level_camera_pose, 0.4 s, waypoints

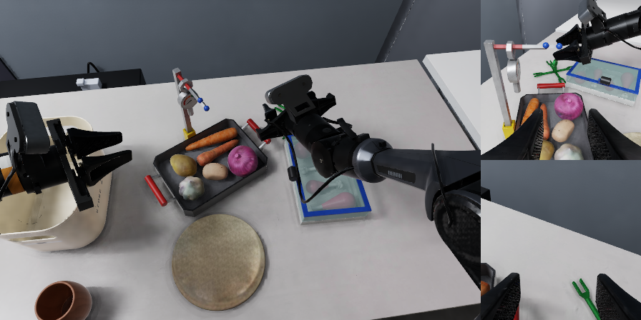R 85 495 454, -32 41 86, 89 -17 41, 58. L -194 407 279, 82 26 51, 53 1 -85, 33. Camera 639, 0 85 53, 100 0 0
R521624363468541586589483541058 L452602320582526551553501415033

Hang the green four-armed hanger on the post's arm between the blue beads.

R544638370484573566598505518060 L452602320582526551553502415034
